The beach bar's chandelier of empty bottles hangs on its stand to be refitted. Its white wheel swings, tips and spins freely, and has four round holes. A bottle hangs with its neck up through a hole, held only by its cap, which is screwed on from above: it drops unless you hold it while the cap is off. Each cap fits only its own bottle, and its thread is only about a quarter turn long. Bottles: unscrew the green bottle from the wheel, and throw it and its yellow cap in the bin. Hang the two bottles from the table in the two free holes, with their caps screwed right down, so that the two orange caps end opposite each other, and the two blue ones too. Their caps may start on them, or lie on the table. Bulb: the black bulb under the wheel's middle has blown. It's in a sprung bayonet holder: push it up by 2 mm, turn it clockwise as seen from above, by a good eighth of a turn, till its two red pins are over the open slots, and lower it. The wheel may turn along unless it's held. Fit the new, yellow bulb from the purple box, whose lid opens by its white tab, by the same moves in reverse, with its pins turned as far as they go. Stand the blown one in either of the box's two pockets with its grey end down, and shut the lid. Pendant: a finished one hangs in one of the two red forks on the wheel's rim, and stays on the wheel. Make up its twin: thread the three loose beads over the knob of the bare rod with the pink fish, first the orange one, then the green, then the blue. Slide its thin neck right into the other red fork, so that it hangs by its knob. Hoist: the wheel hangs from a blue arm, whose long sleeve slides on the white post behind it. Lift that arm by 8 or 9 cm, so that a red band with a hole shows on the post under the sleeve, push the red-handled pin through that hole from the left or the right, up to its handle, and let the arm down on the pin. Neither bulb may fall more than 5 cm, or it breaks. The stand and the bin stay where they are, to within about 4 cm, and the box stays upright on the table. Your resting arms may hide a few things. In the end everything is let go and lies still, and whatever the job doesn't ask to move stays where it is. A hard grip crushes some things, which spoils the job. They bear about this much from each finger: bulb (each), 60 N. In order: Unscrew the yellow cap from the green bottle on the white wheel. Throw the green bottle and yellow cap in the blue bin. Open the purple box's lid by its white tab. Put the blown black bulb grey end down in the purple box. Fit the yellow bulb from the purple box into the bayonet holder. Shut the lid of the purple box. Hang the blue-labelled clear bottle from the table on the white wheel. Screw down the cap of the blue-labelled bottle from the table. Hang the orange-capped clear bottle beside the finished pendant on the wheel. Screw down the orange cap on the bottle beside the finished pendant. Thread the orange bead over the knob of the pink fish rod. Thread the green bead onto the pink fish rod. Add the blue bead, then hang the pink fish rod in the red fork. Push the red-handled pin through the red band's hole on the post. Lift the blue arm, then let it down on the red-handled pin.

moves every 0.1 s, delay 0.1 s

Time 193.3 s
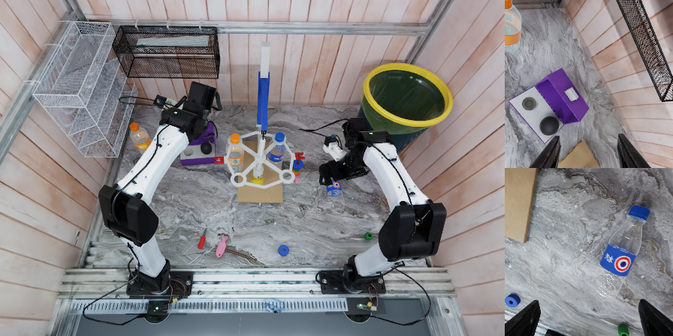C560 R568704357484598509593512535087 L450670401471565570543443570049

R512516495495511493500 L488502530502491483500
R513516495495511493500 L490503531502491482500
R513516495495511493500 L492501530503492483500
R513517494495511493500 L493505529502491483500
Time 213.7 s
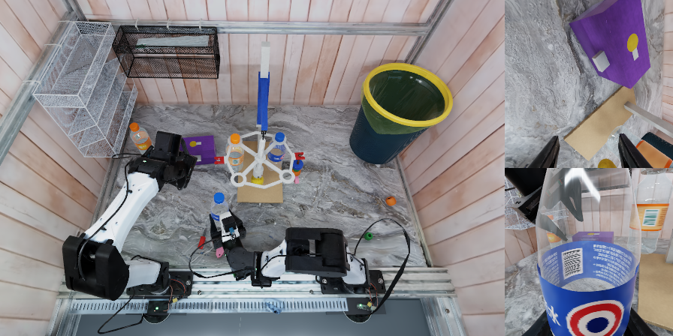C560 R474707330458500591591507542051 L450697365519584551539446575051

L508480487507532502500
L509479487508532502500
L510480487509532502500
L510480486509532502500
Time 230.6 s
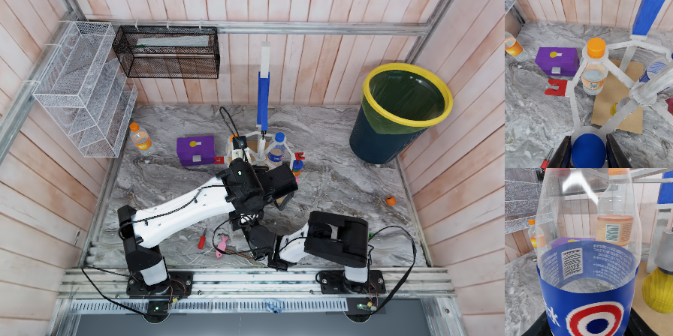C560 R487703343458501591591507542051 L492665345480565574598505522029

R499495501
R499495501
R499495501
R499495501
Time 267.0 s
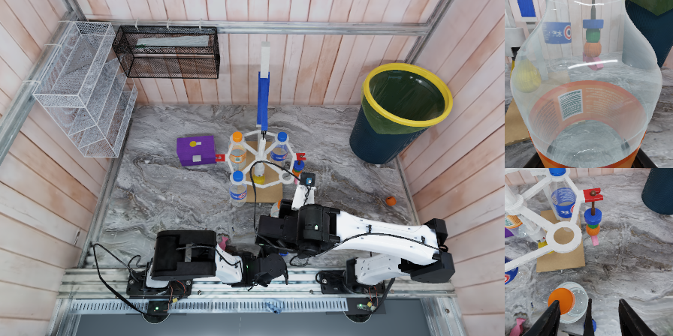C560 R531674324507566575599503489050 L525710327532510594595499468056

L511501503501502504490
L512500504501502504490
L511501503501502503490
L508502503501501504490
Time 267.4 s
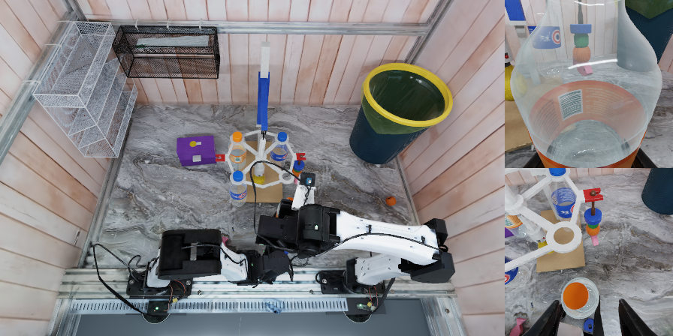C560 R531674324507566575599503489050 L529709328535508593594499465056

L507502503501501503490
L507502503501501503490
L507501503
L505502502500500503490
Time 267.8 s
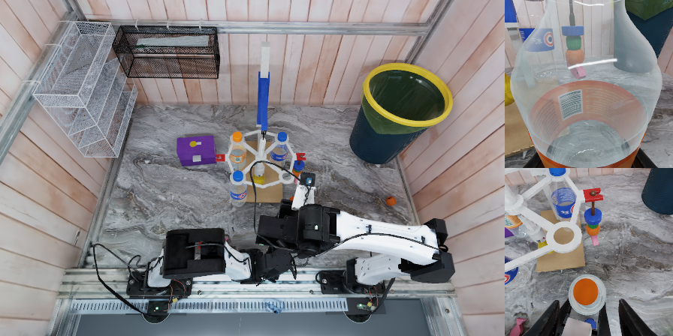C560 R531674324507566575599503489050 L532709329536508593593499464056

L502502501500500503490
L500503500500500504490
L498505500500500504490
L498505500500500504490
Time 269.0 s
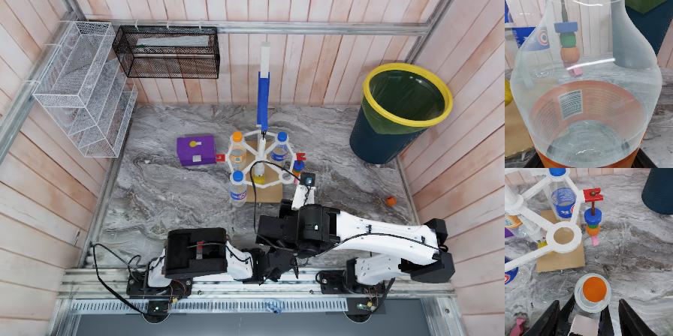C560 R531674324507566575599503489050 L533710329536509593593504463056

L499497500
L500496500
L500496501
L500496500
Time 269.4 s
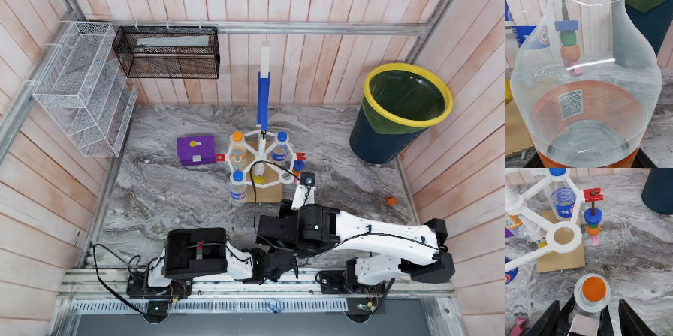C560 R531674324507566575599503489050 L533710329536510593593503464056

L500496500
L500496500
L500496500
L501496500
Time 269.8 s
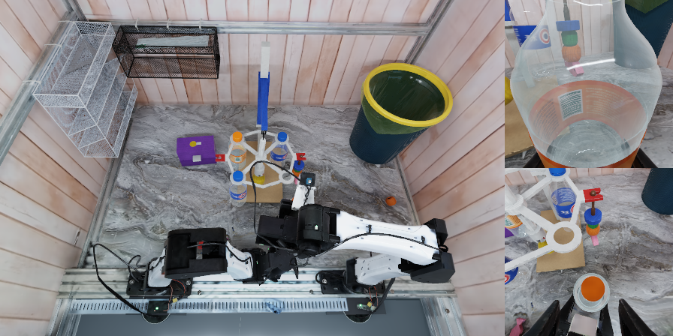C560 R531674324507566575599503489050 L533710329535509593593503464056

L501497500
L501497500
L500497500
L500497500
L500498500
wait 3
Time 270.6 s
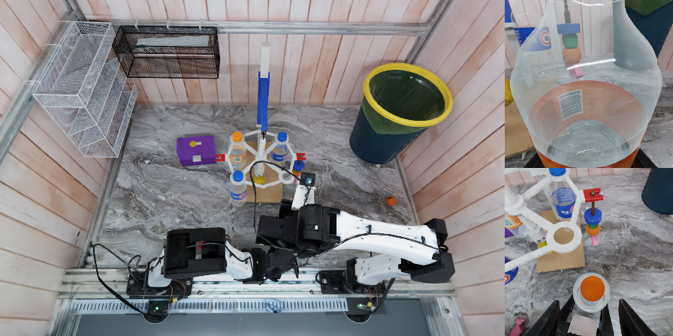C560 R531674324507566575599503489050 L533709329535509593593502464056

R501506504501501500500
R502511508
R501509507
R500506507501501502500
R499504507502500504500
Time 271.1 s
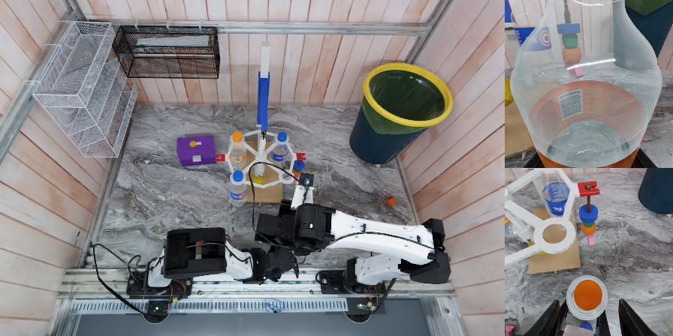C560 R532678326510566574599499487050 L533709329535509593593502464056

R500505508502501503500
R500502506502500503500
R498499505502500503500
R499500505502500503500
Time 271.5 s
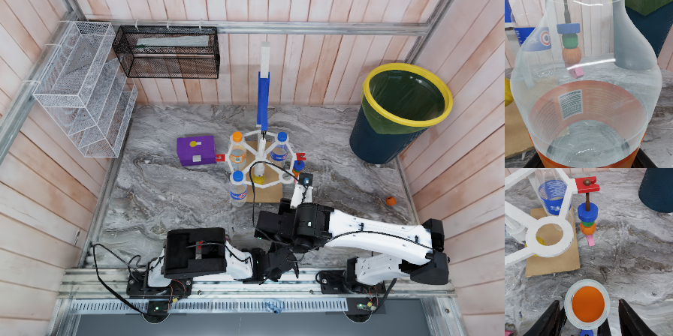C560 R532681328511566574599500486050 L533709329535509593593502464056

R501501506502500503500
R501502507502500503500
R500500506502500503500
R499497504502500503500
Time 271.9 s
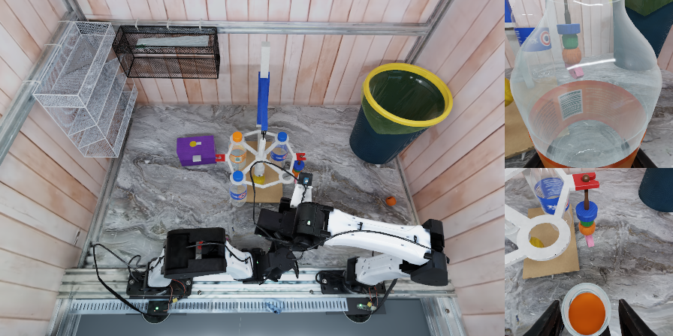C560 R533683329512566574599499485050 L533709329535509593593502464056

R498496502502500503500
R499495501502500503500
R499495501502500502500
R500496501502500502494
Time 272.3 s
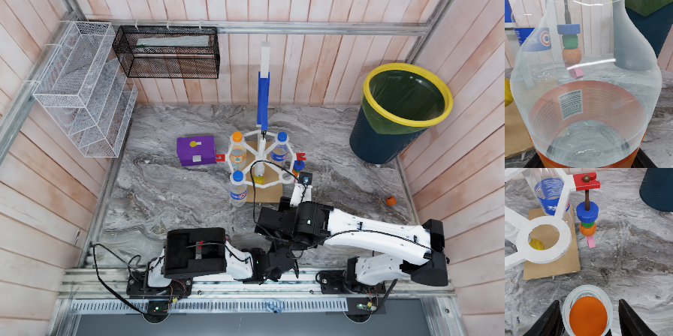C560 R533683330511566574599500485050 L533709329535509593593502464056

R500496501502500502494
R500496501502500502488
R500497500501500501488
R500499500500500500488
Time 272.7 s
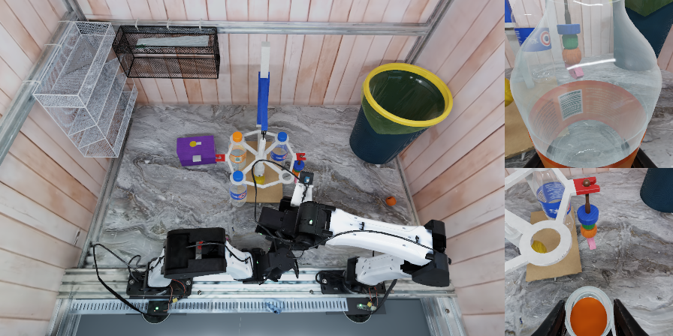C560 R533682330510565575599502485038 L533709329535509593593502464056

R500500500500499500488
R500500500500499500488
R500500499500500500488
R500500500500500500494
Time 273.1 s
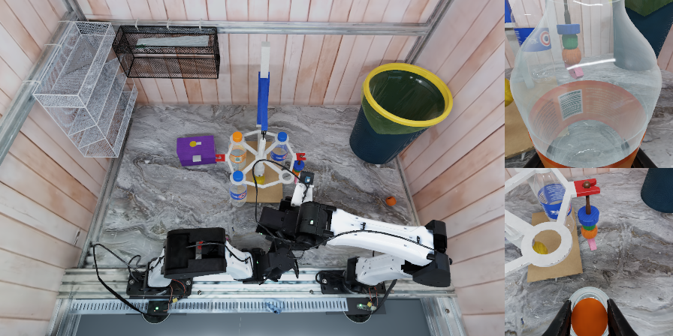C560 R533682330510565576599503485029 L533709329536509593593502464056

R500500500500500500494
R500500500500500499494
R500500500500500500504
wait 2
R500500500500495500500
R499500500500490500500
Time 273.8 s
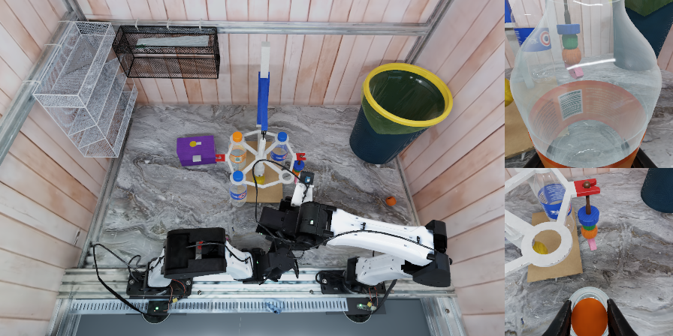C560 R533682330509565576599503485029 L533709329536509593593502464056

R498500500500483500500
R497500500500478499500
R496500500500474499500
R494500500500472498500
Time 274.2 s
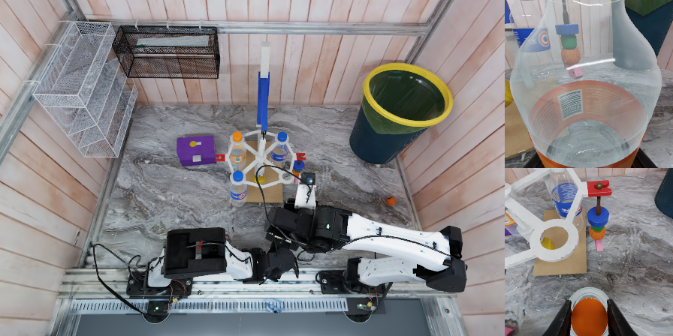C560 R533682330497564577600505500029 L533709329536509593593503463056

R493499500500470498500
R492499500500470498500 L498500501
R491498500501469498500 L497500501
R491498499501469498500 L497500501
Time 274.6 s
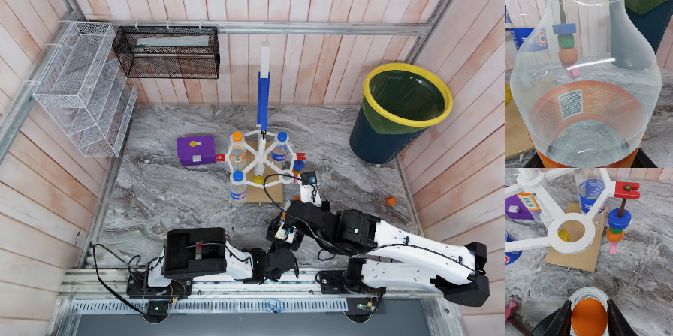C560 R533682330476564573596506526029 L534709329537509592593503463056

R491498499502468498500 L497500501
R491498499502468498500 L497500501
R491497498503468499500 L497499501
R491497498504468499500 L498499501
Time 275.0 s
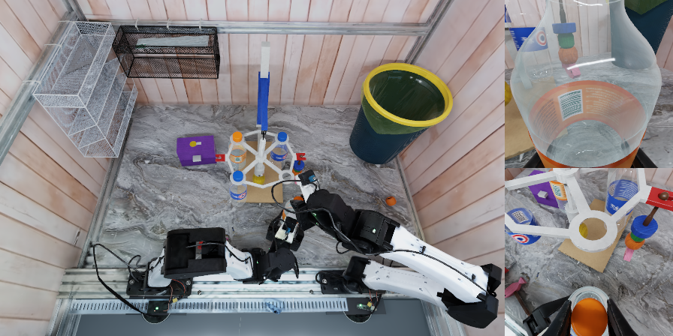C560 R532683330457564564585506552029 L534710329537509592593503463056

R491496497504467500500 L498499501
R491495497504467500500 L498499501
R491495496504467501500 L498498501
R491494496505467501500 L498498501
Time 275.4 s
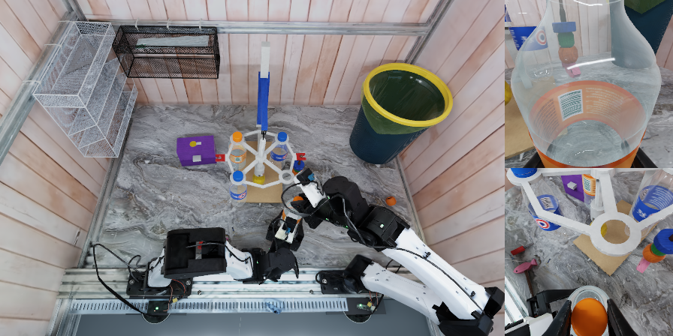C560 R532683330441564549568506573029 L534710329537510592593503463056

R492493495505467502500 L498498501
R492492494505466502500 L498498501
R493491494504466502500 L498498501
R494492493504466502500 L498498501
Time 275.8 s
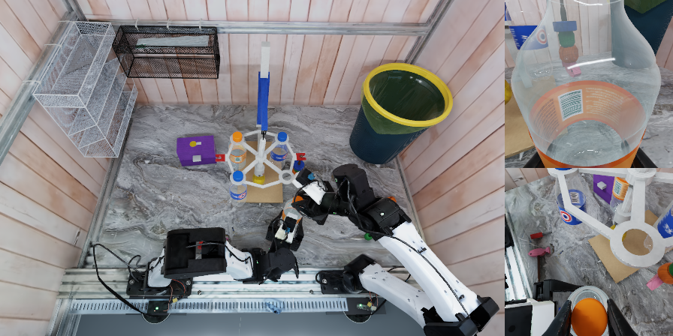C560 R531682330429563532545505589029 L534710329537510593593502463056

R494492493504467503500 L499498501
R496493492504467503500 L500498500
R497493491504467504500 L501498500
R498493491503468504500 L501498499
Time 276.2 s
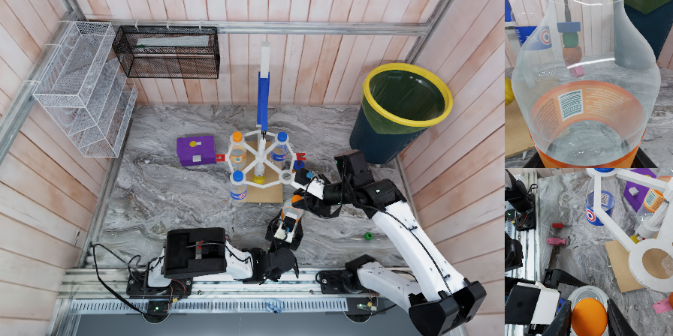C560 R530682329423563510517504599029 L533710330535509593594503465056

R498494491503469504500 L502499499
R499496491502471504500 L503498498
R501490492502477503500 L503498498
R501484492501483504500 L503498498
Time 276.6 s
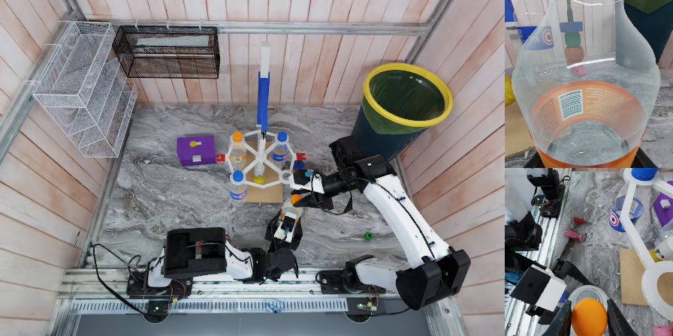C560 R529681329423563489488502599029 L532710330534509594594503465056

R501485493500490504500 L503498499
R500487494499495504500 L502500499
R500491496497498504500 L502501500
R499492497496499504500
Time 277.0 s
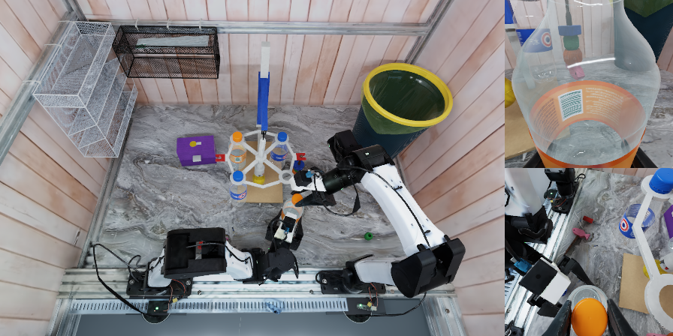C560 R530679328425564483477499597029 L533709329535508593593502465056

R499492498496500504500 L501502501
R498492498496500504500
R498493498497500504500
R498494499497500504500
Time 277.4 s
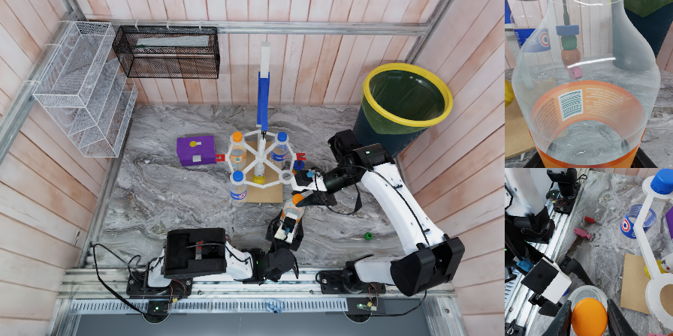C560 R530678328425564482477500597029 L533709329536508593593502464056

R497496499498500503500 L499502501
R497497499
R497498499
R497499500
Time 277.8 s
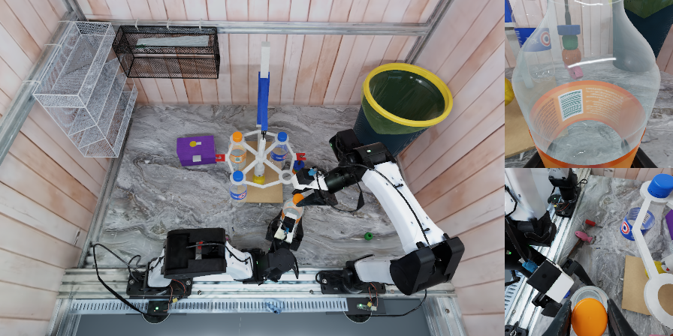C560 R530677328424562481477501597029 L533709329536508593593500464056

R498499500
R498499500
hold
hold
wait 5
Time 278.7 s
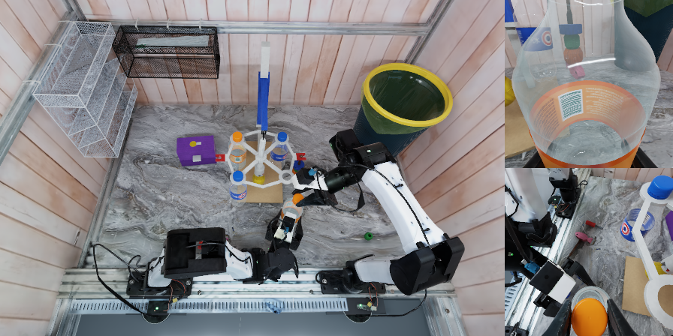C560 R530677328423561481477501597029 L533709330535509593594501465056

hold
hold
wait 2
R499492507500503501500 L497500509
R499483514500507501500 L493500519
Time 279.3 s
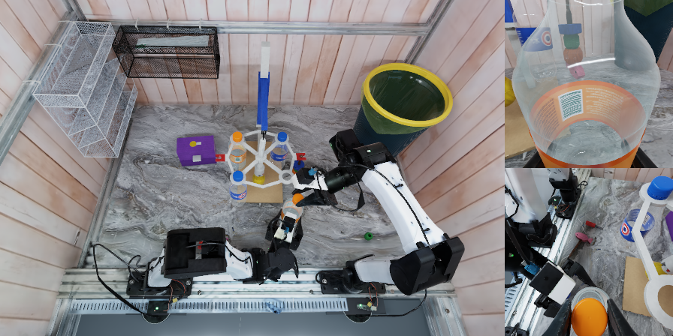C560 R530677328423561481477502597029 L533709330535509593594502465056

R499476524500509501500 L489501528
R498474529500509501500 L486500530501501499490
R500483522499507500500 L492498518501503498490
R501490520497504500500 L495496515501504497490
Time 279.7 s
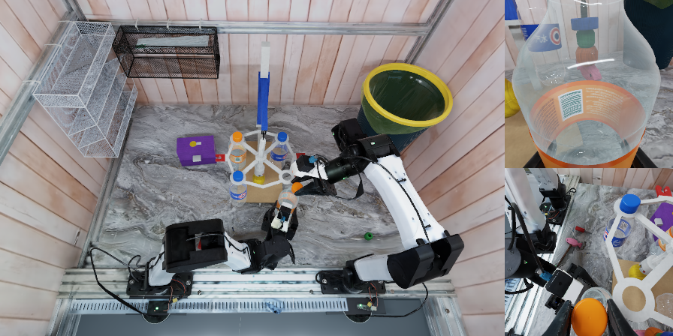C560 R529670335421560487484500599029 L529711339533510594594504467056

R501493518497503500500 L496495513501504496490
R501492520 L494496515501503496490
R501494517 L494495513501502496490
R501494514 L497494507501502497490
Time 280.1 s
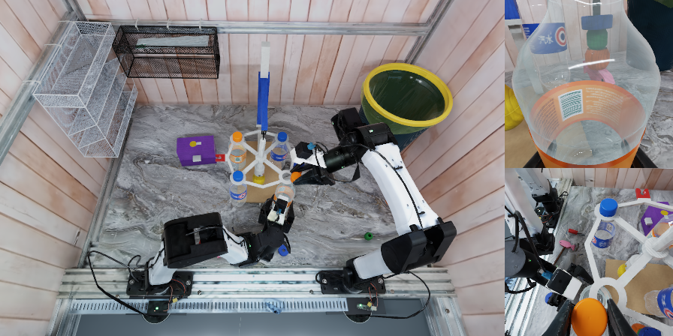C560 R528668341421560488487502599029 L527711344534510594594504466056

R502494511 L499494503501502497490
R502495510 L499494502501502497490
R502495509 L498493502501501496490
R502496508 L497493502501501496490
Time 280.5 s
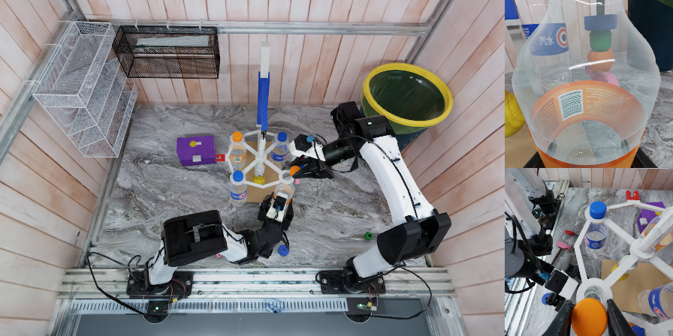C560 R528667345421560488488503599029 L527711346535510593593505465056

R502497505 L498490501501501496490
R503498502 L498488501501501496490
R503499501 L498488500501501496490
R503498501 L498488500501501496490
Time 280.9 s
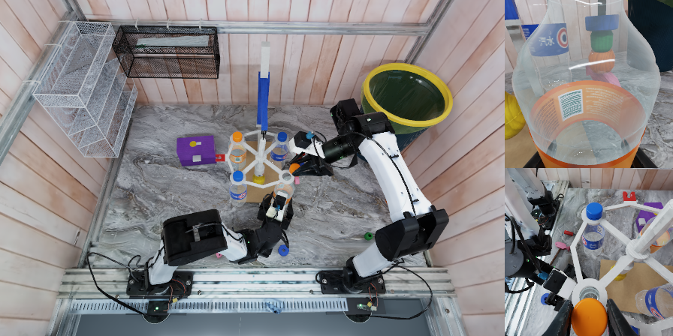C560 R527666346421560488487504599029 L527711346535510593593504464056

R503498502 L498490500501501497490
R502498501 L498491500501501497490
L498492500
L498492500501500497490
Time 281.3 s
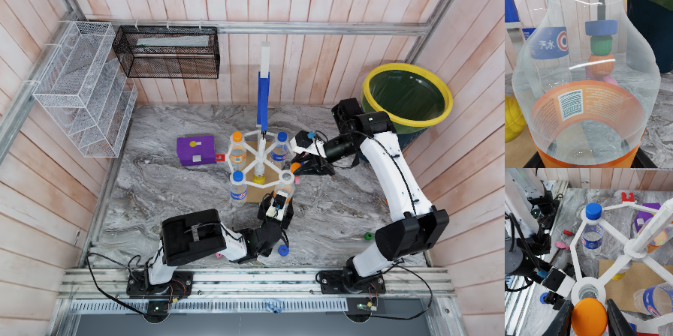C560 R528666346421560489487502599029 L527710346536510593593504464056

L498492500501500497490
L499494500
L499496500
hold
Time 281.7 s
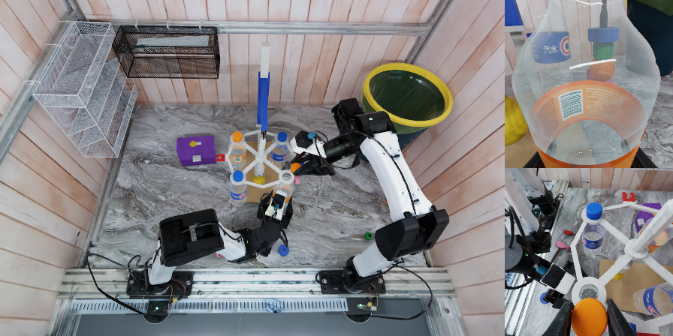C560 R528666346421560488487502599029 L526708346536508593593503464056

hold
hold
hold
hold
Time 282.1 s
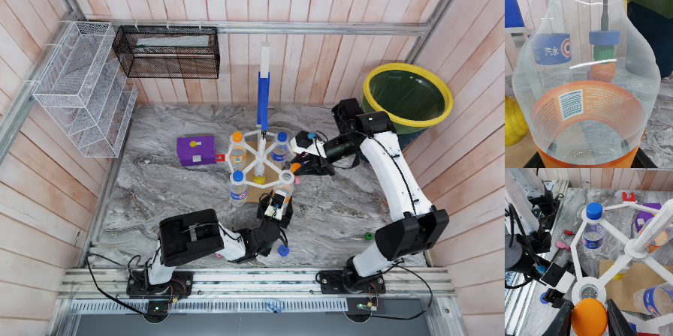C560 R528666346421560488487502599029 L526708346536508593593502464056

hold
R495501499501498500500 L499501499
R491501498501496500500 L498501499
R487501497501494500500
R484501496501493500500
R487503496501493500500
R492504496500494500500
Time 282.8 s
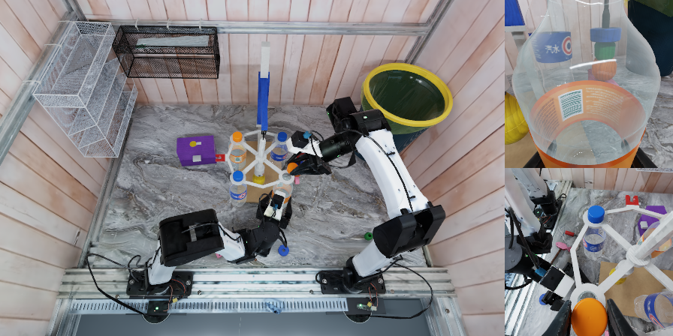C560 R525666346421560485483502599029 L526708346536508593593502464056

R496505497500495500500
R497506496500495500500
R497504496501496500500 L500497500
R497502495 L500495500
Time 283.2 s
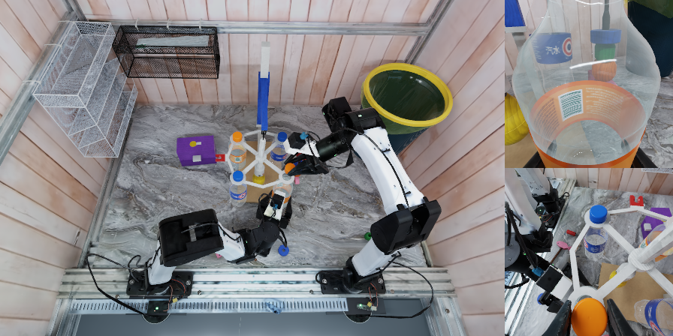C560 R524668347422560483479501598029 L526708346536508593593502464056

R497502495 L501493500
R497501495 L501493500
R497502496 L501495500
R497501496 L501495500
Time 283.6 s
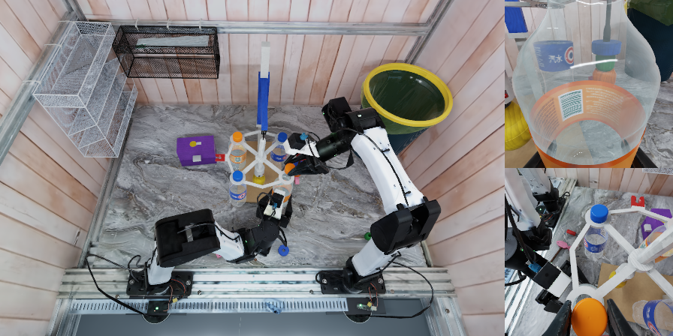C560 R524668347422560482479501598029 L526705346536507593593501464056

R498502496 L501494501
R499502497 L501492501
R500501498 L502489501
L502487501
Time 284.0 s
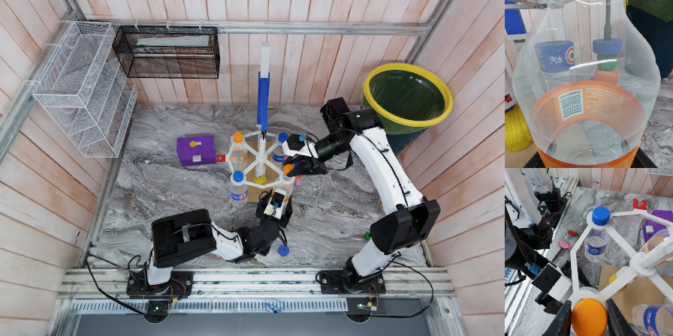C560 R523668346422560481477501597029 L526705346537508593593503463056

L502488502
L502488502500499497490
L502489502500499496490
L502489502500498496490
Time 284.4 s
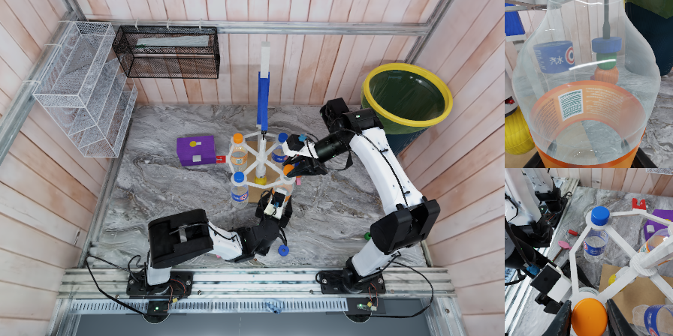C560 R523668346422560481477501597029 L525704346537510592593505462056

L502489503501498496490
L502489503501498495490
L502489503501498495490
L502490503501498495490
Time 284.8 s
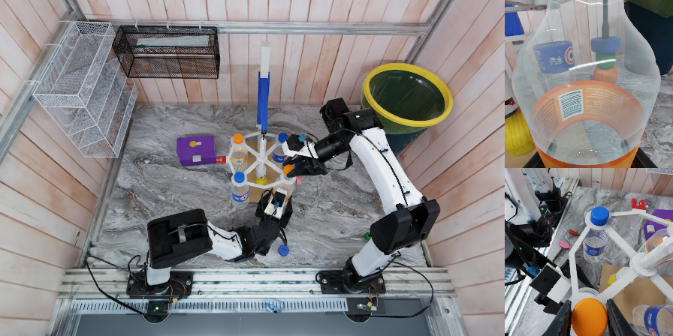C560 R523668346422560481477501597029 L526704346537510592592506462056

L501490502501498495490
L500491502501498495490
L499491502501498495490
L499492502501498496490
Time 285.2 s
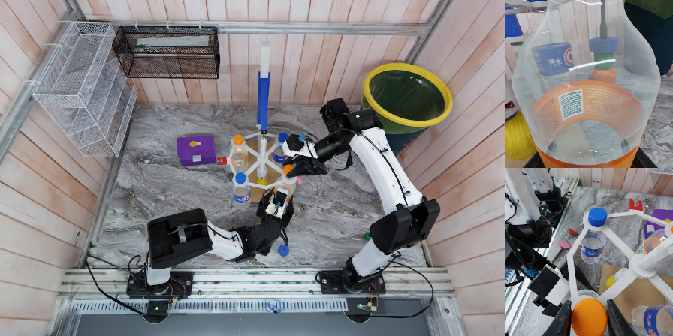C560 R523668346422560481477501597029 L526704346537510592592506462056

L499493502501498496490
L498493502501498496490
L498494502500498496490
L497495502500498496490
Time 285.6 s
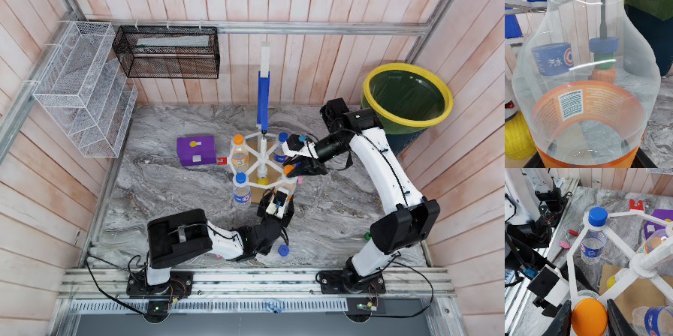C560 R523668346422560481477501597029 L527703346537510592592505462056

L497495502501498497490
L498495502
L498496501
L498497501
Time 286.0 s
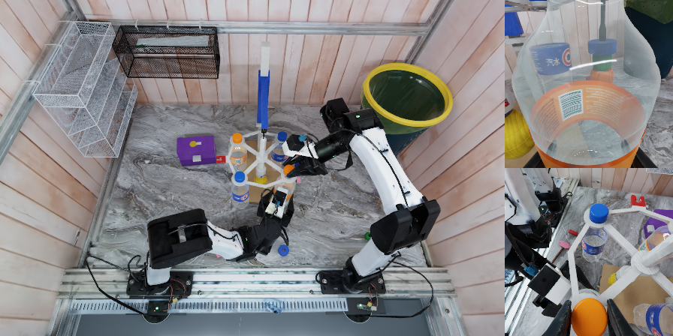C560 R523668346422560481477501597029 L527702346537509593593503463056

L499498501
hold
hold
hold
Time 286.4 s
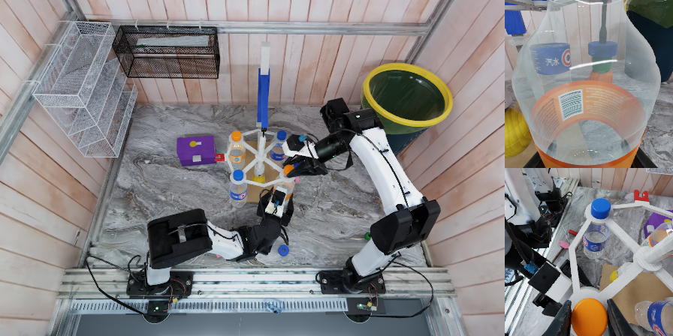C560 R523668346422560481477501597029 L526702346536508593593502464056

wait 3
R504499501500502500500 L500506500
R509497502500504500500 L500511500
R512495503500506500500 L499515500
R514494504500507500500 L499519500
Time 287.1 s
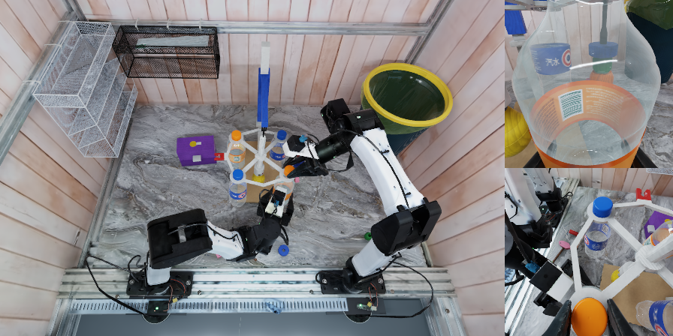C560 R524668345422560482478501597029 L526701346536507593593501464056

R512495504499506500500 L499522500
R508498504498504499500 L498527499498501504490
R504500503498503499500 L497529499498501505490
R503500504498502499500 L497532499498501506490
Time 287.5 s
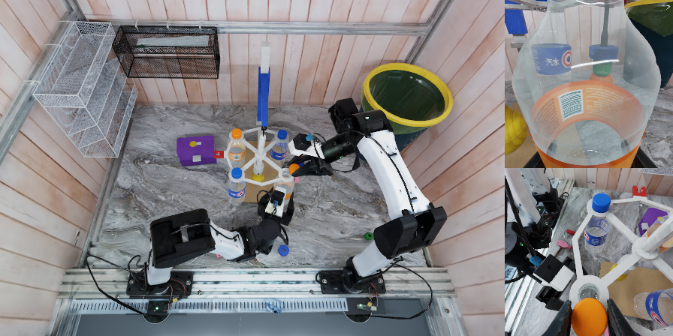C560 R527666345421560485481500598029 L527700346536504593593498464056

R503500505 L496533499498501506490
R503500505 L496531499497501507490
R502500505 L496528498497501508490
R501500505 L496527498497501509490
